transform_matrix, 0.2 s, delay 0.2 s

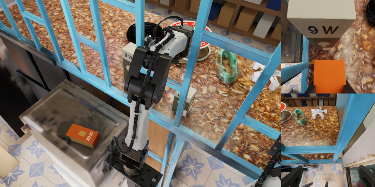R 188 -218 325, 83 -2 -55, -2 -100 0, 94. L 358 312 180, 7 59 -80, 100 -3 7, 33. Camera -231 -22 828, 52 36 -78, 57 -82 0
right matrix: 0.553 -0.024 0.833 0.188 -0.017 -1.000 -0.018 -0.218 0.833 -0.004 -0.553 0.325; gripper: 0.094
left matrix: -0.023 0.997 0.074 0.358 0.805 -0.025 0.593 0.312 0.593 0.073 -0.802 0.180; gripper: 0.033

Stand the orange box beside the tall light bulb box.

right matrix: 0.553 -0.023 0.833 0.188 -0.017 -1.000 -0.017 -0.218 0.833 -0.004 -0.553 0.325
left matrix: -0.001 1.000 0.018 0.350 0.772 -0.010 0.636 0.320 0.636 0.015 -0.771 0.162; gripper: 0.028
